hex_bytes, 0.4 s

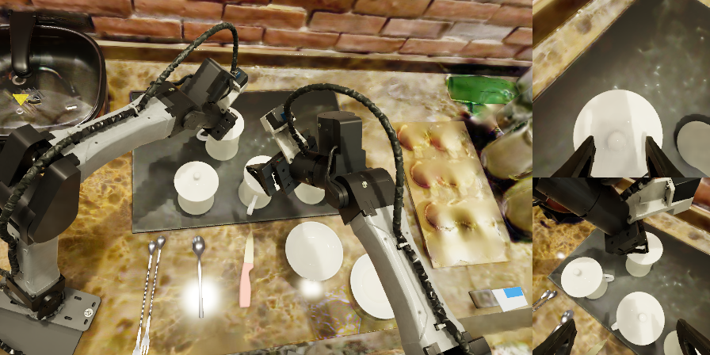R 128 609 329, -51 69 51, 71 1 70, 93. L 43 716 475, 40 79 47, 77 -1 -64, 47. Camera 862, 18 89 41, 98 -20 0

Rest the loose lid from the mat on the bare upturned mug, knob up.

80080080080080080000B7B07FD5047F580180C001
